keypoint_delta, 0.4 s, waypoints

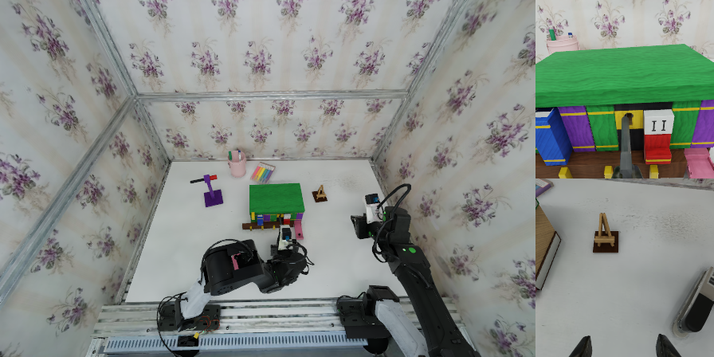R 336 704 403, -12 59 80, 99 0 16, 49. L 57 795 397, -7 9 99, 100 2 7, 7. Camera 884, 0 77 64, 100 0 0

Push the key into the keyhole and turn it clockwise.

R500501500496500499505500500 L499502503497501500511502502
